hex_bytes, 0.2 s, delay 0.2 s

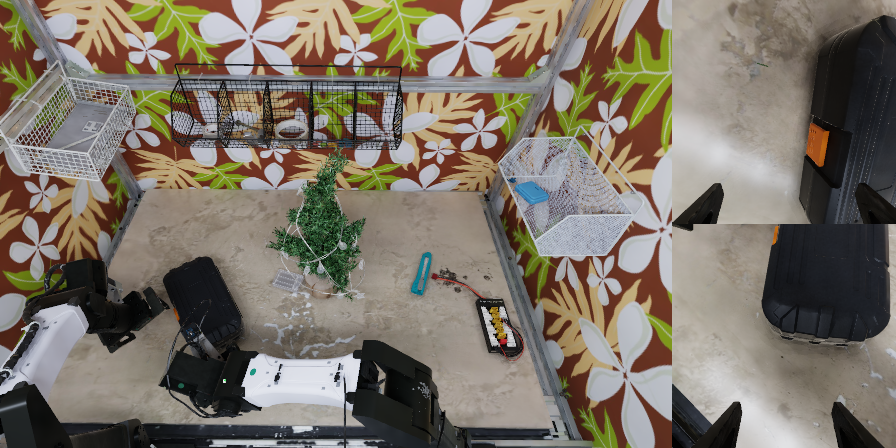R -247 785 264, -38 79 47, 77 0 64, 66. L -422 790 369, 14 92 36, 75 -33 57, 91. Camera 877, 0 77 64, 100 0 0

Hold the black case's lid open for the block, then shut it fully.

7F080A8067F97FC80344D8017FF8038067F77F8007
